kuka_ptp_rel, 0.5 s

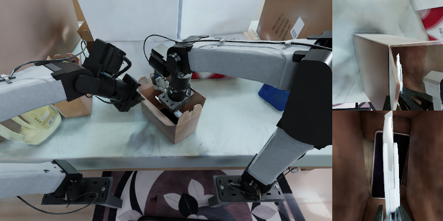R joints 44 99 80 -64 1 3, 246 -42 121, 10 8 -99, 66 -75 0, 19. L joints -34 71 54 -35 9 -79, 259 70 169, 41 -48 -78, 51 -58 63, 2. Camera -87 -17 557, 60 0 -80, -1 -100 -1

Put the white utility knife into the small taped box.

R: PTP_REL {A1 0.05, A2 1.67, A3 -7.31, A4 9.43, A5 0.08, A6 0.36}
R: GRIP(0.0)
L: GRIP(0.0)
